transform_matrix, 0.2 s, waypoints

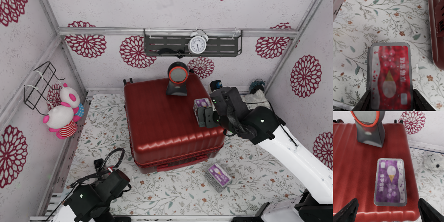R 318 -92 345, 75 17 -64, 22 -98 1, 87. L 134 290 116, 57 15 -81, 30 -95 4, 59. Camera -121 77 879, 64 -2 -77, -1 -100 1
right matrix: 0.618 0.222 0.754 0.318 0.148 -0.975 0.166 -0.092 0.772 0.009 -0.636 0.345; gripper: 0.087
left matrix: 0.767 0.299 0.567 0.134 0.262 -0.954 0.148 0.290 0.585 0.035 -0.810 0.116; gripper: 0.059

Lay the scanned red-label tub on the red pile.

left matrix: 0.772 0.300 0.561 0.132 0.242 -0.954 0.176 0.296 0.588 0.000 -0.809 0.115; gripper: 0.049
